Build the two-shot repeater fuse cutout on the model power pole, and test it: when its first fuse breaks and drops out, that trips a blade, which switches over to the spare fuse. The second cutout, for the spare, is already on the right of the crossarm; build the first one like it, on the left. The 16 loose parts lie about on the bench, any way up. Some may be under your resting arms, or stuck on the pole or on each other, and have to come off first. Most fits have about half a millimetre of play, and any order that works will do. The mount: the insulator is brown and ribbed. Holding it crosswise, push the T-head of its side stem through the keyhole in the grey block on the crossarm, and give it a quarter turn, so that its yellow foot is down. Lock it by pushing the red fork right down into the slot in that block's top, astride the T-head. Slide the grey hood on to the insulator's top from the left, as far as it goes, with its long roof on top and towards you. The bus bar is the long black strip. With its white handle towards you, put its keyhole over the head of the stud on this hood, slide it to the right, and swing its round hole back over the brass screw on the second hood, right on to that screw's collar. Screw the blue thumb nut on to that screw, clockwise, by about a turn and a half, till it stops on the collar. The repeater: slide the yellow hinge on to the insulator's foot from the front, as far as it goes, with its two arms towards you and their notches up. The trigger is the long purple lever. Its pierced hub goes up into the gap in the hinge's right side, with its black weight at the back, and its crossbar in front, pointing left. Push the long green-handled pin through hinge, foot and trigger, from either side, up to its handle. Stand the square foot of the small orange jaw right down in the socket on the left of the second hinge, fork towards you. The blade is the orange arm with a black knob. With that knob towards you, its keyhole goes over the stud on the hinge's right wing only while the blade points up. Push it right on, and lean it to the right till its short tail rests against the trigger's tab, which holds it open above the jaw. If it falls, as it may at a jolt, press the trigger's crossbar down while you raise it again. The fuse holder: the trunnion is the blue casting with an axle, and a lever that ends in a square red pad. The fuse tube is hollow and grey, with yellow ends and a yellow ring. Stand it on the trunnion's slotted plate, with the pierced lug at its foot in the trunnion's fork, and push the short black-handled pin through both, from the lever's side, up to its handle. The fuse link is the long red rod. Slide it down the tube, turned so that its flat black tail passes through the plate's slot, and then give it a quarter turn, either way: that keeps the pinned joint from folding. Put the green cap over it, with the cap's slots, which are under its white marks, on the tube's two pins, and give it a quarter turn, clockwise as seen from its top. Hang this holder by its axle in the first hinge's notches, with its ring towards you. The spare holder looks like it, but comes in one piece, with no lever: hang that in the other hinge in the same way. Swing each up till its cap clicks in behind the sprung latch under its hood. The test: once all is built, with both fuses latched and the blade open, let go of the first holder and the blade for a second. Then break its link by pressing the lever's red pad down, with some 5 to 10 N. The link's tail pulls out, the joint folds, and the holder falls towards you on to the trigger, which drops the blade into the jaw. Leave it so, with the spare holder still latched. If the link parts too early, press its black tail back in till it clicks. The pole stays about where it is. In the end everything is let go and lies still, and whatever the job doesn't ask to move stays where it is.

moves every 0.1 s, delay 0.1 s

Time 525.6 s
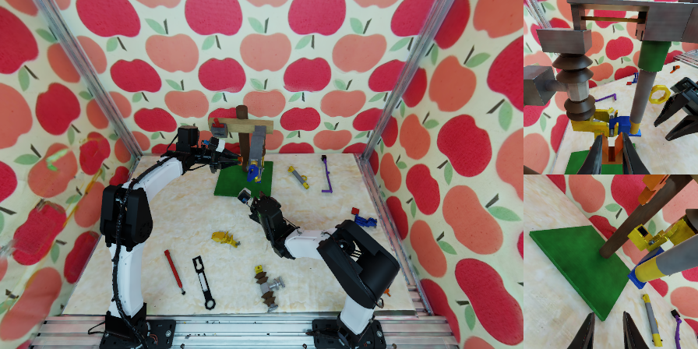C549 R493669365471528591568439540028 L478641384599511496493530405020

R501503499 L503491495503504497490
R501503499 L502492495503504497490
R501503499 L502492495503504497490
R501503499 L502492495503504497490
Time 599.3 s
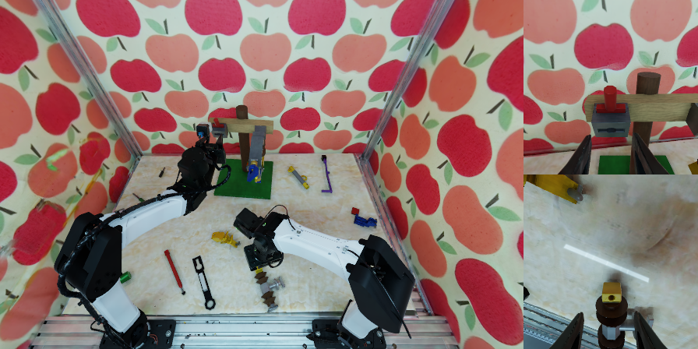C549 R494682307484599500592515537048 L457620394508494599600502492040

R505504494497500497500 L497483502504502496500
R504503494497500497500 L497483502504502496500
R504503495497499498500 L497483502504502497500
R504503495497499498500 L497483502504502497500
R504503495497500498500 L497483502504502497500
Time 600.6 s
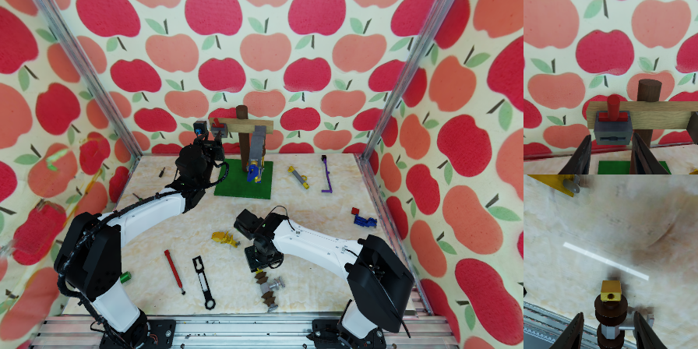C549 R495683306484599499592515537048 L457618395509492599600500491040

R504501497 L500495499
R504501497 L500495499
R504501497 L500495499
R503501497 L500495499
R502501498 L500495499
R502501499 L500495499
L499496499
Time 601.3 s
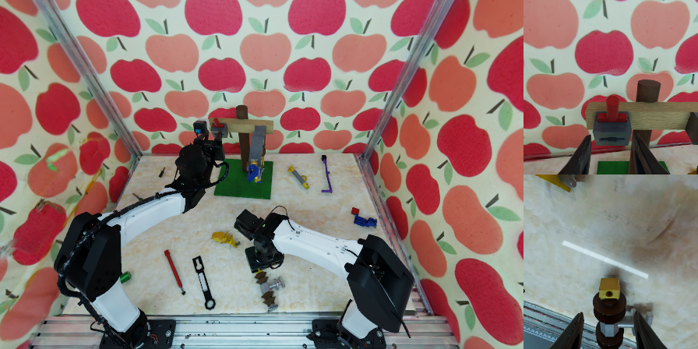C549 R495683306486599497592514537048 L457617395509491599600500491040

L499497499
L499498499
L499498499
L499498499
L499497499
L499497499
L499497499
L499498499
L499497499
L499497499
L500497506
L501496513
L502497519
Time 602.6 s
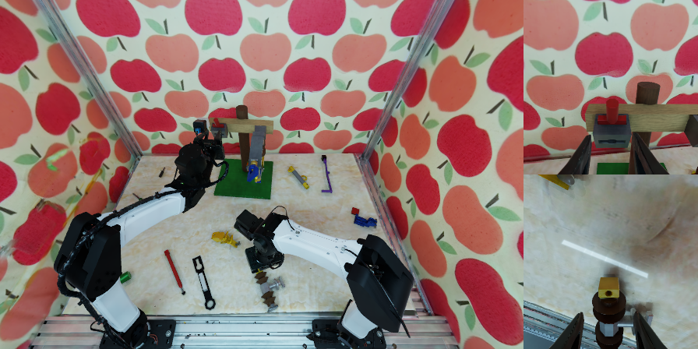C549 R495683305486599497592514537048 L457614395509489599600499491040

L503507521
L504517519496500503500
L505521516495500503500
L505519514495500503500
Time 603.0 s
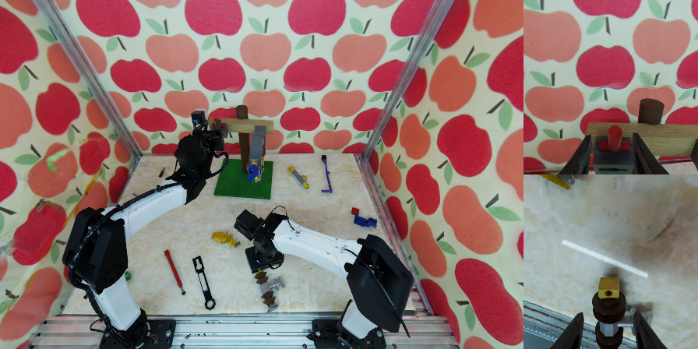C549 R495683305486599497592514537048 L457611400508486599600498491040

L504516513496500503500
L503515513496500503500
L502516514495500503500
L503517513495500503500
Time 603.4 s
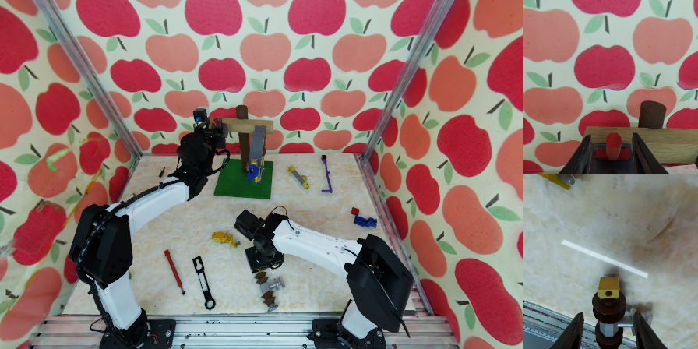C549 R495683305486599497592514537048 L457610403508485599600498491040

L503519510495500503500
L503520507495501503500
L503520506495501503500
L503519506495500503500
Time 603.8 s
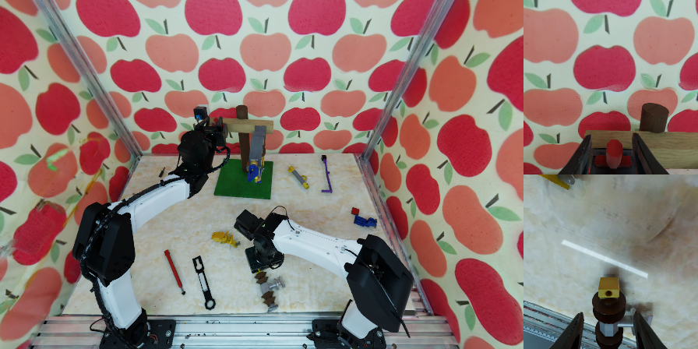C549 R496683305486599497592514537048 L457610404509486599600498491040

L502519505495500503500
L503519505495500502500
L503519505495500502500
L503518505495500502500
L503518505496500503500
L502518505496500503500
L503518505496500502500
L503518505496500502500
L502517505496500502500
L502518505496500502500
L502518505496500502500
L502518505496500502500
L502518505496500502500
L502518505496500502500
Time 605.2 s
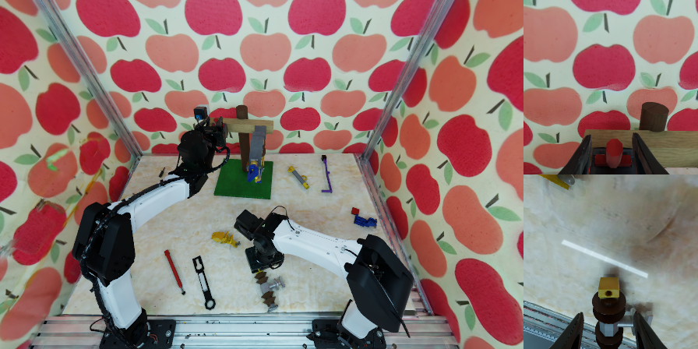C549 R496683305486599497592514537048 L457611404509486599600498491040

L502516505496500502500
L501512503497500502500
L501507501
L500503500
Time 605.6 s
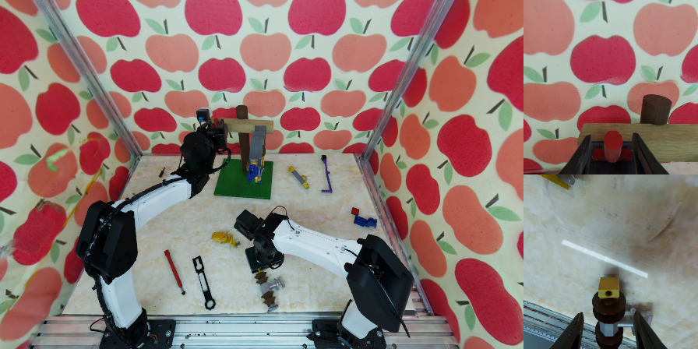C549 R496683305486599497592514537048 L458614406509489599600499491040

L500503500
L500503500
L500503500
L500503500
L500503500
L500503500
L500503500
L500502500
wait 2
L500501500499500500460
L500502500499500500460
L500501500500500500482
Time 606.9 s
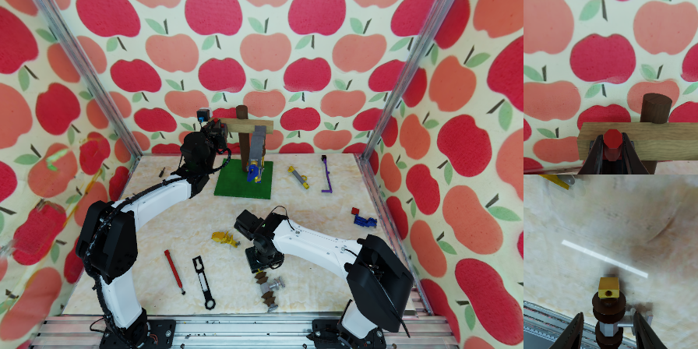C549 R496683305486599497592514537048 L458615406509490599600499491015

L500501500500500500487
L500501500500500500487
L500501500500499500487
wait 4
L501498498
L502495497
L502493496
L500491496
L500487495
L499482493
L499478492
L499474490
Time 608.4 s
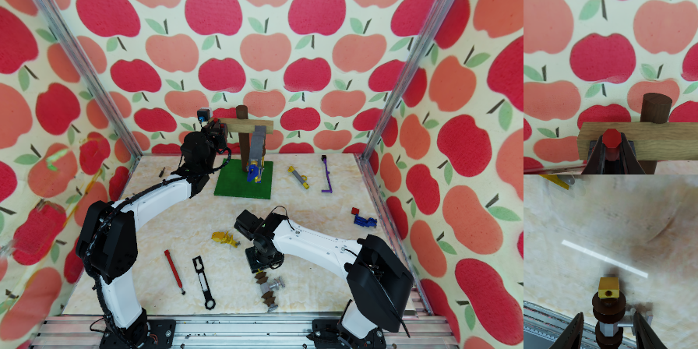C549 R496683305486599497592514537048 L458615406509491599600500491014

L499469488
L498465486
L498460485
L498456483503500499490
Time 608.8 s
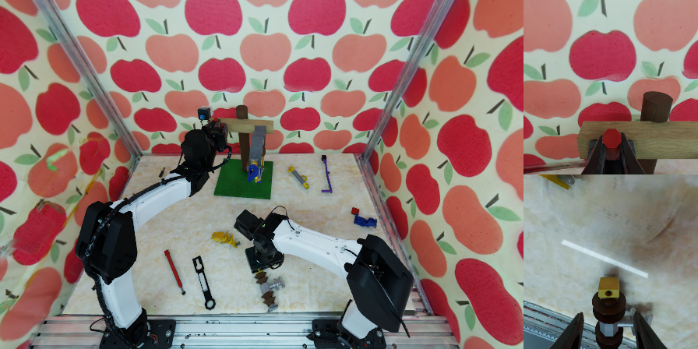C549 R496683305486599497592514537048 L458615406509494599600500491014

L497451482504500499490
L497447480505500498490
L497447480507500498490
L497447481508500497490
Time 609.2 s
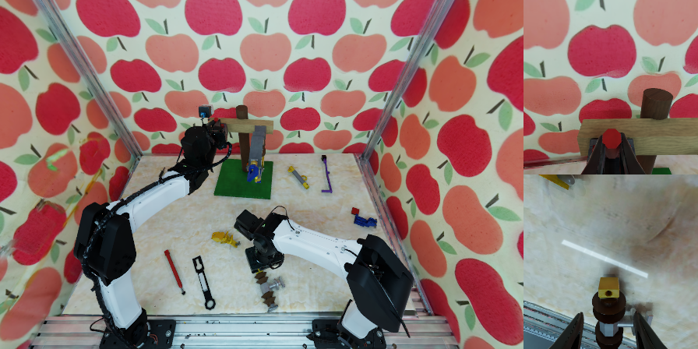C549 R496683305486599497592514537048 L458614405509498600600502491014

L497452483509500497490
L497461487507500497490
L498466489507500497490
L498466489507500497490
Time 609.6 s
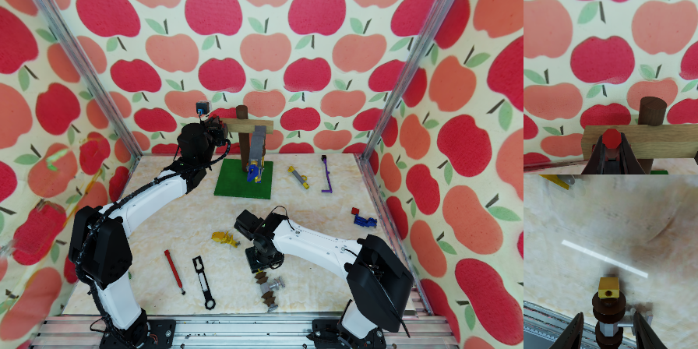C549 R496683305486599497592514537048 L458609404509496600600502491014

L498466489507500497490
L498466489507500497490
L498466489507500497490
L498467489506500497490
L498472491506500497490
L498480494505500498490
L498490498503500499490
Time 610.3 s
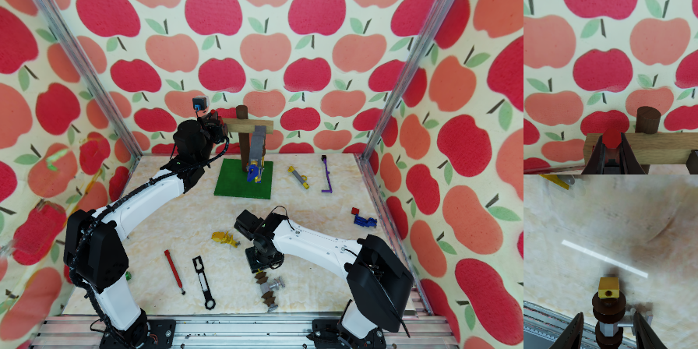C549 R496683305486599497592514537048 L458602401509491599600500491014

L499498500
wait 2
L498500490
L497499478
L495511475495500499490
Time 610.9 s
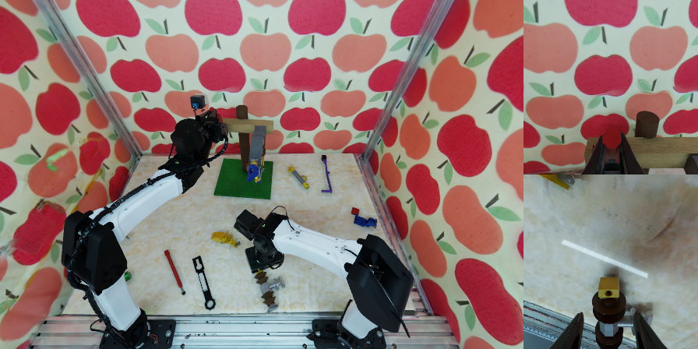C549 R496683305486599497592514537048 L457601399510491599600500490014

L493521479489501498490
L491539488482502497490
L490559493474502497490
L494559497477502499490
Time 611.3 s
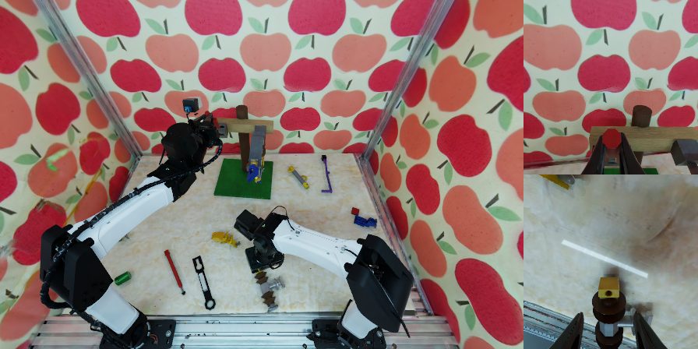C549 R496683305486599497592514537048 L456602391511498599599496489014

L493562496475502498490
L491563493474501498490
L492553492477501497490
L489554491477500497490
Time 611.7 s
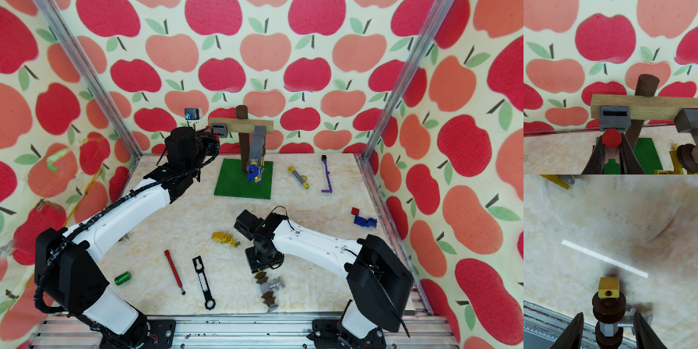C549 R496683305486599497592514537048 L454613390511515598599493490014

L487558490475500497490
L488554491478499498490
L486557489476499497490
L486560487474498497490
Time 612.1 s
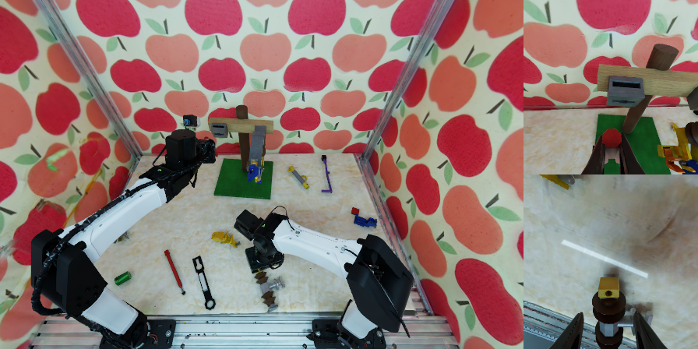C549 R496683305486599497592514537048 L451625388511533594599489492014

L487554488477498497490
L485557487476497497490
L484560486474496497490
L486556487476496498490
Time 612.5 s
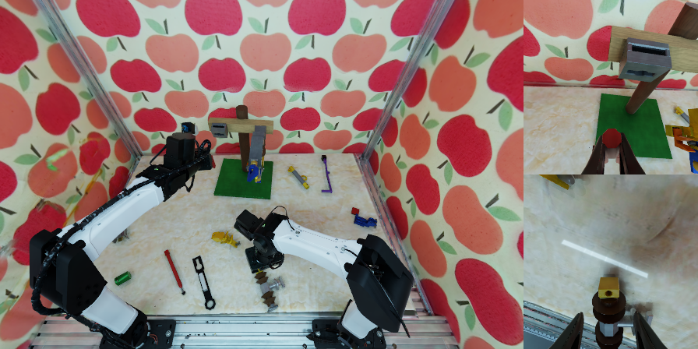C549 R496683305486599497592514537048 L447635385511549587599485496014

L484560486474495498490
L484563485473495498490
L486557488476495498490
L484557486475494498490
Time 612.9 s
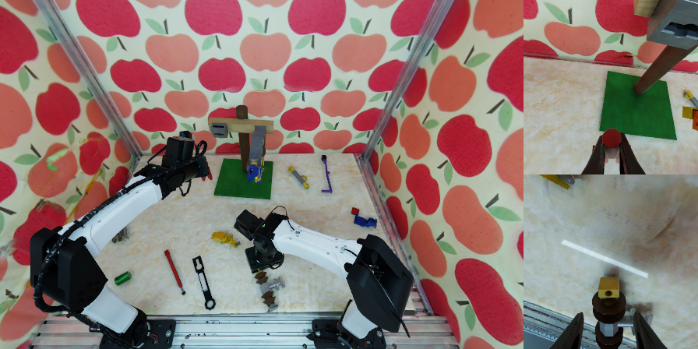C549 R496683305486599497592514537048 L442646381508564576598483503014

L483556484474493497490
L485548486477494497490
L483551482475493497490
L482553478473492496490
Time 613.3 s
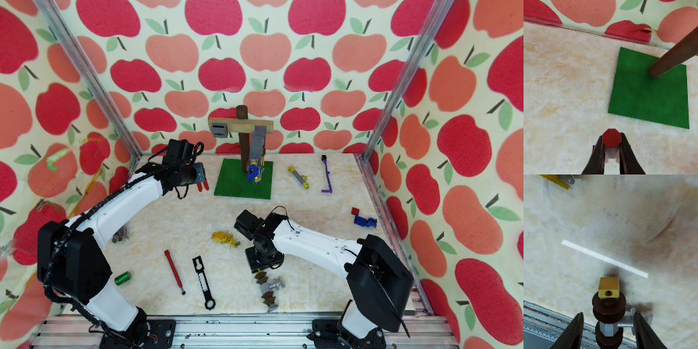C549 R496683305486599497592514537048 L438655378507576564598482511014

L486545481477494497490
L484548478475492497490
L483549475473491497490
L481552471470489496490
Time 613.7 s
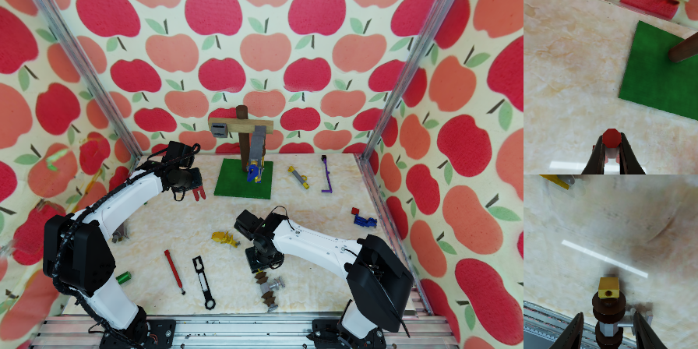C549 R496683305486599497592514537048 L434664374506586551596482520014

L478554467467488496490
L479552462466487495490
L481548459466487495490
L483543457466486495490
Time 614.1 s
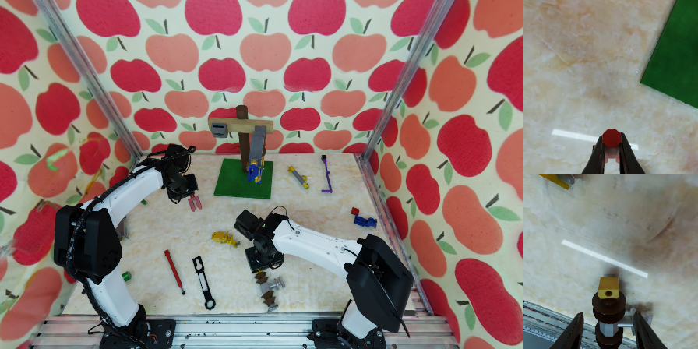C549 R496683305486599497592514537048 L428675368505595530592484535014

L484540455466486495490
L484536454466485495490
L485533453466485495490
L490526460472488496490
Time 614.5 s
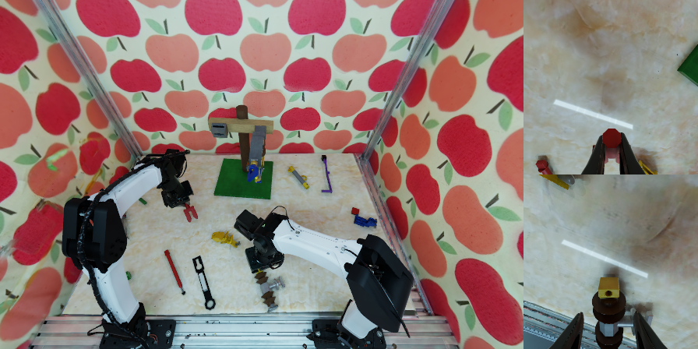C549 R496683305486599497592514537048 L423682361508599508587489548014

L494527466477491497490
L497527470481493498490
L497528474483494498490
L496530474484495499490
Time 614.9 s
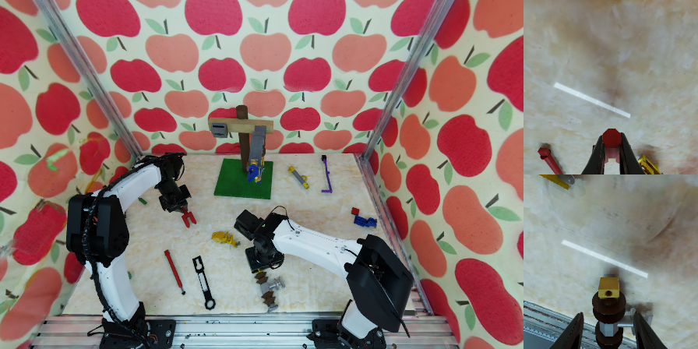C549 R496683305486599497592514537048 L422685358510600500584491554014

L496531475485496499490
L497530477486496500490
L497529480487496500490
L497528480488497500490
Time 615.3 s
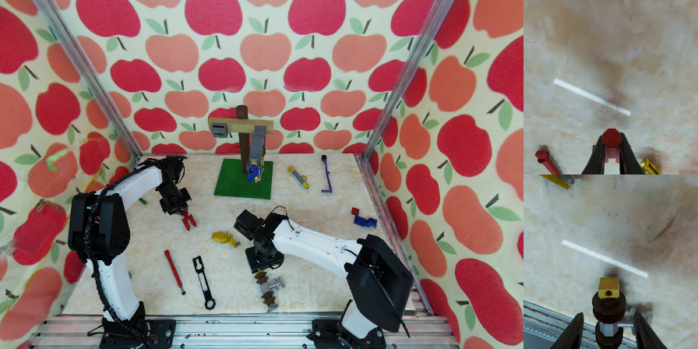C549 R496683305486599497592514537048 L422688357510599498583493555014

L497529479488497500490
L497526479488497500490
L497523480488497500490
L497521480488497500490
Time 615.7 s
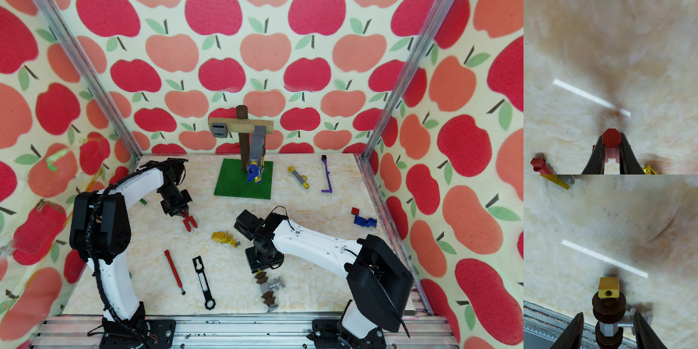C549 R496683305486599497592514537048 L422690357510599498583492555014

L497520478487497500490
L497520478487497500490
L497520478487497500490
L497519478487497500490
L497519478487497500490
L497519478487497500490
L497519478487497500490
L497519478487497500490
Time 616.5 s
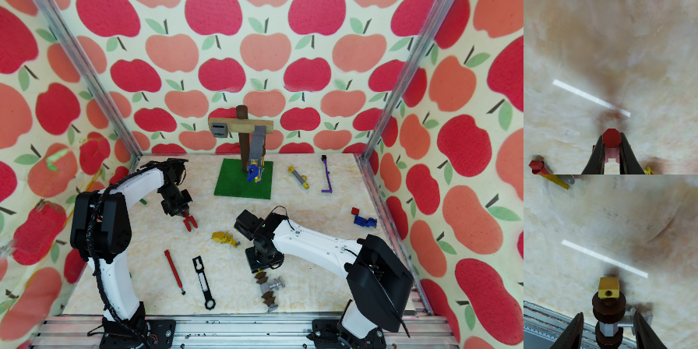C549 R496683305486599497592514537048 L422691357510599497583493555014

L497516479488497500490
L497509483491498500490
L498502490496499500490
L499499494
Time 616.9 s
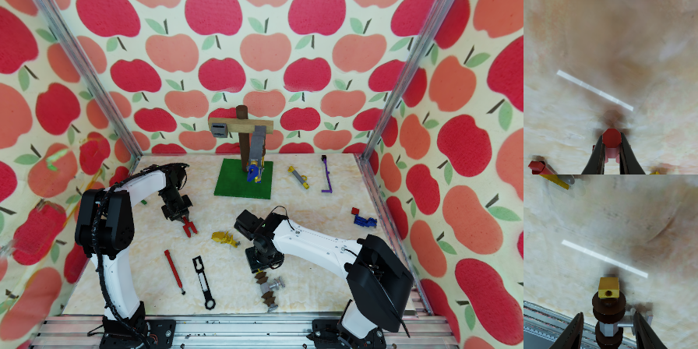C549 R496683305486599497592514537048 L421696353511599489582498557014

L500499495
L500498497
L500498498
L500498498
L500498498
L500498497
L500498497
L500498498
L500497498
L500497498
L500497498
L500500499
L500503498
L500504498
L500506499
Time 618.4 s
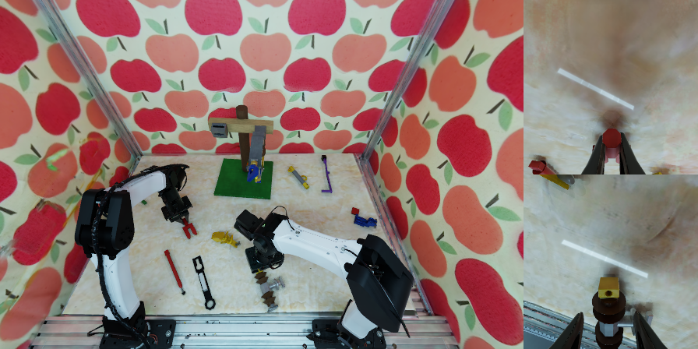C549 R496683305486599497592514537048 L421696352511599487582499557014

L500508501
L500508501
L500508501
L500508501
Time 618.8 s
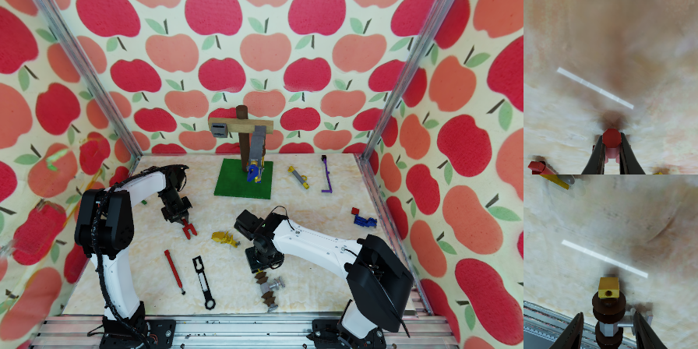C549 R496683305486599497592514537048 L421697352511599487582498557014

L500507501
L500507501
L500507501
L500507501
L500507501
L500506501
L500505501
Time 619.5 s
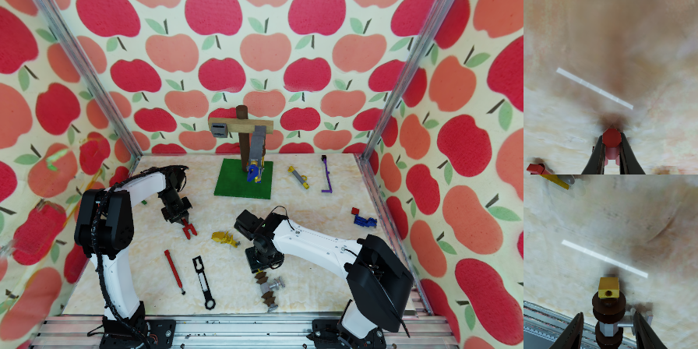C549 R496683305486599497592514537048 L421697352512599488582498558014

L500504500
L500504500
L500503500
L500503500
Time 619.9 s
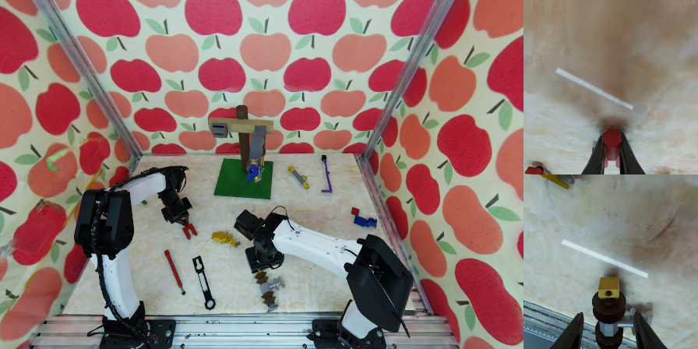C549 R496683305486599497592514537048 L421698352512599488582497558014

L500502500
L500502500
L500502500
L500502500
L500502500
L500502500
L500502500
L500502500
hold
L500501500
L500500500
L500500500500500500518
L500500500500500500518
L500500500500500500515
L501498500
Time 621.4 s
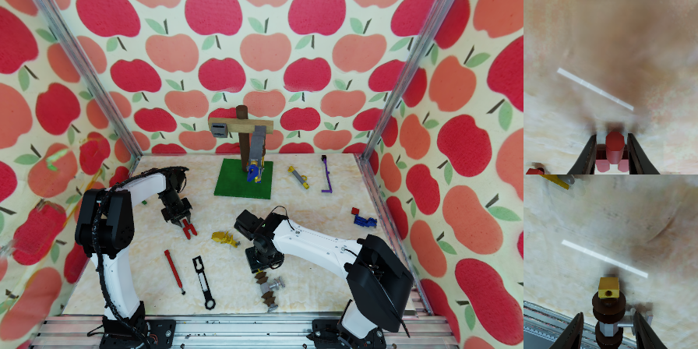C549 R496683305486599497592514537048 L420699352510599487581499558031

L502498500
L502498501
L502498501
L502498501
L502498501
L502498501
L502498501
L502498501
L502498501
L502498501
L502498501
L502498501
L502498501
L502498501
L502498501
R499507500 L502498501
R498514500 L502498501
R498519500 L502498501
R496519501501500500500 L502498501
R495515502 L502498501
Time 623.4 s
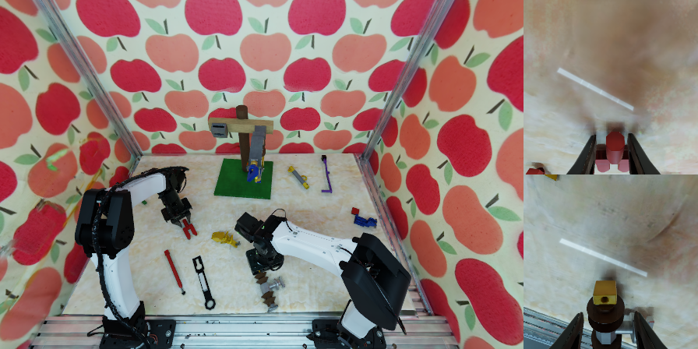C549 R496688305488599496592513536048 L420699352510599487581499558031

R494512502 L502498501
R494510502 L502498501
R495509502 L502498501
R496510501 L502498501
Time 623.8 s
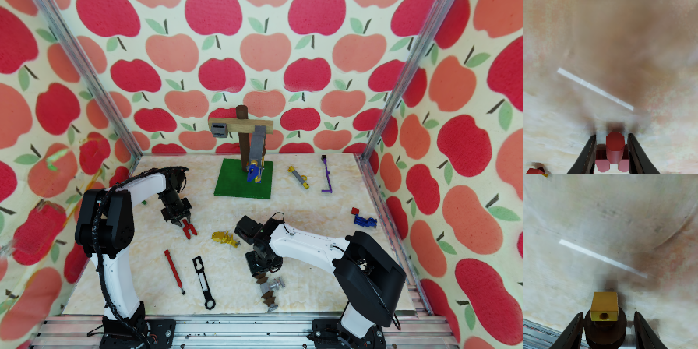C549 R495691305487599496592514537048 L420699352510599487581499558031

R497510500 L502498501
R497510500 L502498501
R497506500 L502498501
R498503501 L502498501
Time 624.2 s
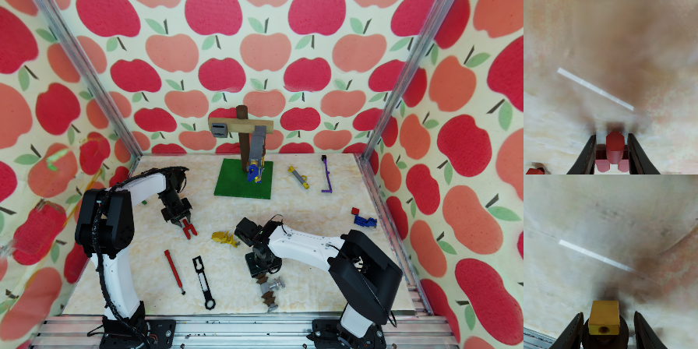C549 R495694305487599496592514537048 L420699352510599487581499558031

R498502500 L502498501
R499502500 L502498501
L502498501
L502498501
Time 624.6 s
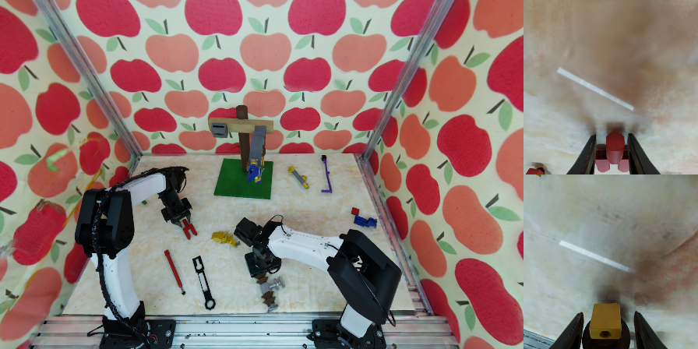C549 R494694305486599497592514537048 L420699352510599487581499558031

L502498501
L502498501
L502498501
L502498501
L502498501
L502498501
L502498501
R500500500500500500460 L502498501
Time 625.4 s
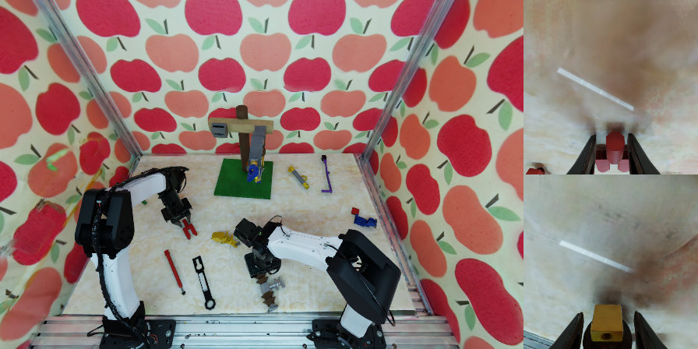C549 R494694305486599497592514537048 L420699352510599487581499558031

R501500500500500499460 L502498501
R500500500500500499470 L502498501
R501500500500500499476 L502498501
R501500500500500499476 L502498501
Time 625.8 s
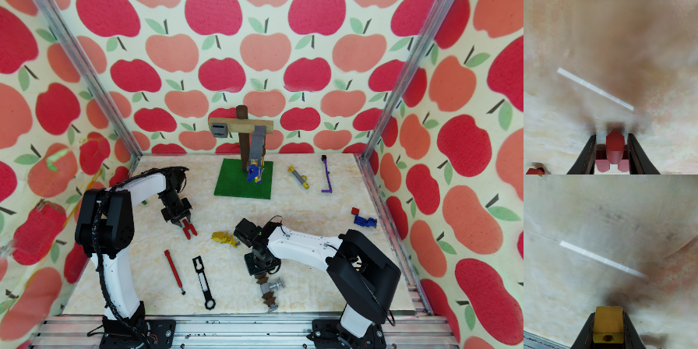C549 R494694305486599497592514537024 L420699352510599487581499558031

R500500500500500500476 L502498501
L502498501
L502498501
L502498501
L502498501
L502498501
L502498501
L502498501
L502498501
L502498501
L502498501
L502498501
L502498501
L502498501
R500486500 L501486502
R500473500500499500490 L500474504
R500462501 L499464506501502499500
R498452504500500504490 L498455506502503499500
R498459507498500508490 L502461501502507499540
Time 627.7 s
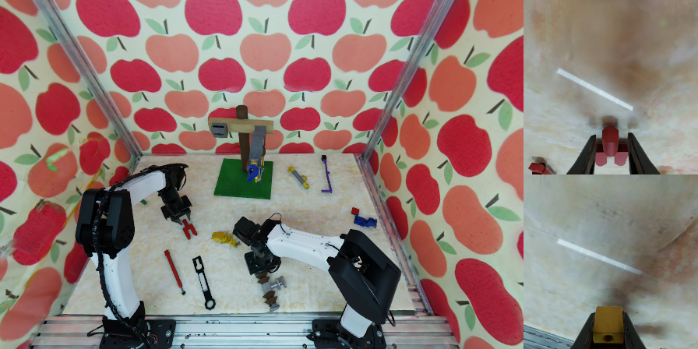C549 R494689306488599496592512536024 L420694355511599489582498558031

R501469507496500511490 L505469495502511499540
R502480508493500513490 L508473494503514499525
R499483508492500514490 L511473496505516499505
R497481510492499520490 L514471498508520499500
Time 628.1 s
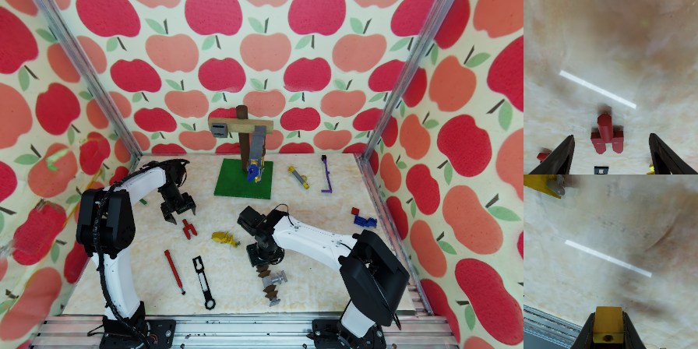C549 R496685308483598493592519534024 L422693354510599487586498552073

R496480514491499525490 L516468498510524499500
R497477518493499530490 L517466499511528499500
R497474519495498533490 L518466500512529499500
R496471519498497534490 L518467500513530499500
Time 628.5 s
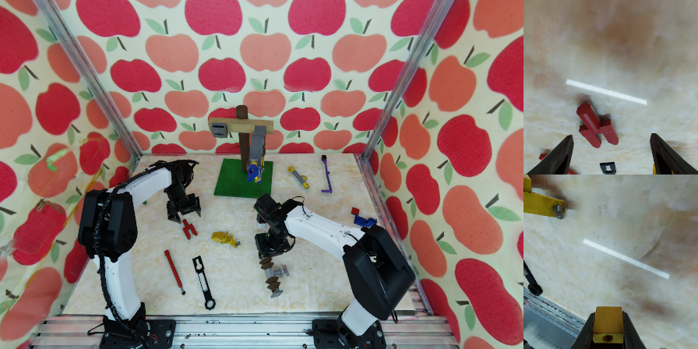C549 R499684315464592485588539526024 L429690353509599490596495529075

R495466520500497536490 L517468500513530499500
R497462522503497537490 L517468499513530499500
R499459523506498537490 L517467501514530499500
R502457522509498537490 L517467500514530500500
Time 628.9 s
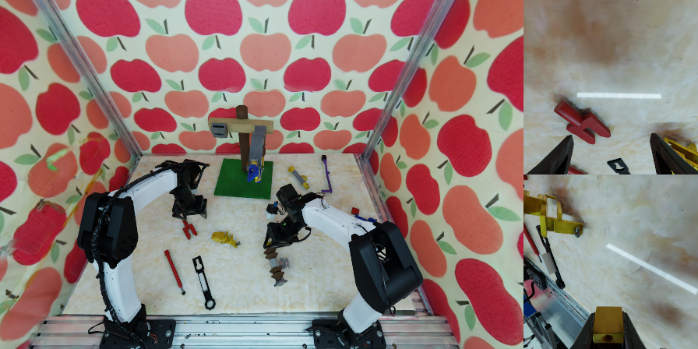C549 R502680322444581484578559523024 L434688352507600494600493504075

R504456522511499536490 L518467500514530500500
R506453522513499536490 L518467499514530500500
R509451522515500536490 L518467499513530499500
R503457514513499528490 L517467498513530499500
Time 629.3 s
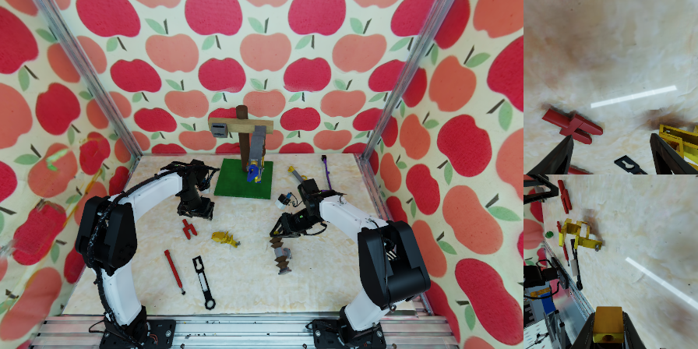C549 R508674331422562493559577524024 L441685351506600501596494473075

R497464506511497521490 L518467498514530500500
R492469501508496515490 L518467497514531500500
R492472499507497513490 L519467497514531500500
R493474499506498511490 L519466498514530499500
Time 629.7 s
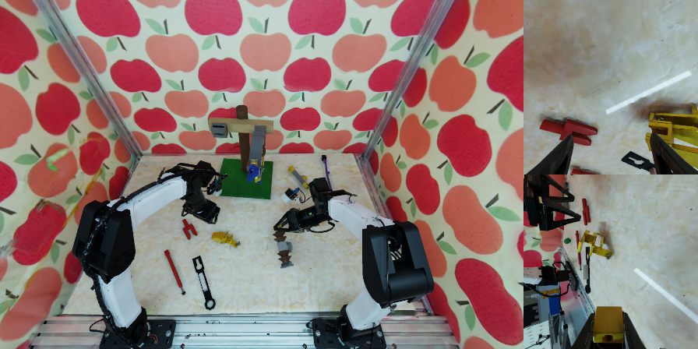C549 R510671333417555495552581528024 L447682349506600506584498447075

R494475499505498511490 L518467497514530500500
R494475499505498510490 L518466496514530500500
R494476499505498510490 L518466495514530500500
R494476499505498510490 L518466495514530500500
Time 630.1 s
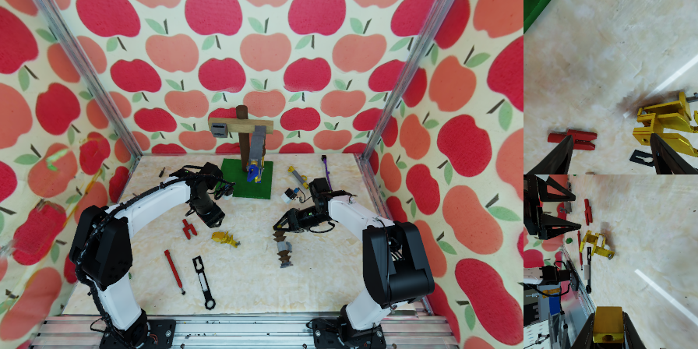C549 R510671333416555496551581528024 L452680347507599511569503428075

R494476499505498510490 L518466494515530500500
R494476499504498510490 L519466494515530500500
R494476499504498510490 L519466493515530499500
R495476499504498510490 L519465494515529499500
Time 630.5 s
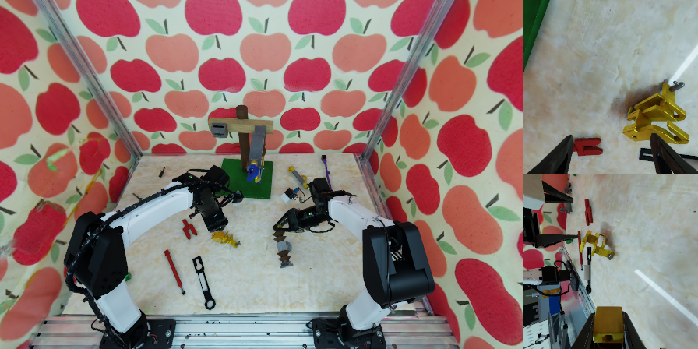C549 R510671333416554496551581529024 L459676344509598517543512410075

R495476499504498509490 L519466493515529500500
R495476499504498509490 L519465493515529500500
R494476499504498509490 L519466492515530500500
R495476500504499509490 L518465491515530500500
